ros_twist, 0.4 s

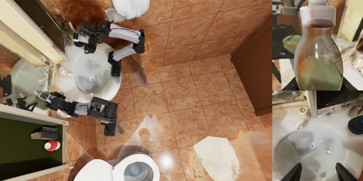R 177 -224 231, 63 1 -78, 1 -100 -1, 60. L 378 123 183, 88 -41 -24, -40 -91 5, 57. Camera -188 382 1058, 2 -35 -94, -100 -4 0

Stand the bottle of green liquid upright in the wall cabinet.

right_twist: {linear: {x: 0.000, y: 0.000, z: 0.000}, angular: {x: 0.00, y: 0.00, z: 0.00}}
right_gripper: {position: 0.060}
left_twist: {linear: {x: -0.136, y: 0.046, z: 0.074}, angular: {x: 0.02, y: 0.21, z: 0.13}}
left_gripper: {position: 0.046}
